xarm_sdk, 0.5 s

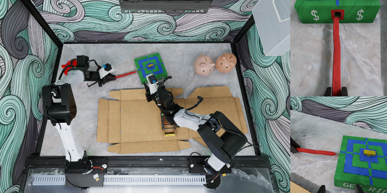R 403 -5 121, 84 44 -31, 46 -89 0, 33. L 480 199 28, 24 -78 -57, -95 -31 1, 10. Camera 39 10 893, 35 0 -94, 0 -100 0
right.set_servo_cartesian([403.0, -4.8, 121.0, -179.9, -71.9, 27.2])
right.set_gripper_position(285)
left.set_servo_cartesian([480.1, 198.5, 28.3, 178.5, -55.2, -71.0])
left.set_gripper_position(84)

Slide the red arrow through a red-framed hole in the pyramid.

right.set_servo_cartesian([402.8, -4.7, 120.8, -179.8, -71.8, 27.2])
right.set_gripper_position(291)
left.set_servo_cartesian([483.8, 179.4, 27.5, 178.6, -54.6, -71.0])
left.set_gripper_position(62)
